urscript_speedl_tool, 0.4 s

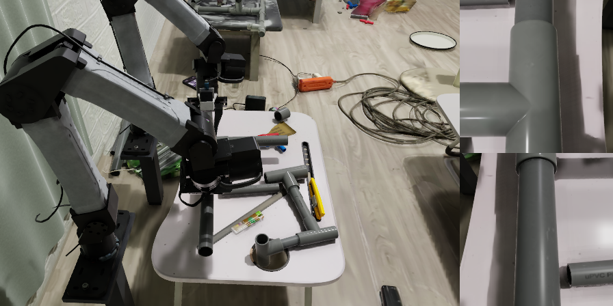R -48 577 603, -2 77 63, 100 1 2, 27. L -56 592 801, 4 72 -69, -100 1 -4, 32. Camera 653, 0 64 77, 100 0 0

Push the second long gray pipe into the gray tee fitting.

speedl(in_tool([-0.009, 0.000, 0.028, 0.05, 0.15, 0.02]), a=5) # right
rq_move(255) # right
speedl(in_tool([0.004, 0.000, 0.000, -0.02, 0.02, 0.00]), a=5) # left
rq_move(255) # left
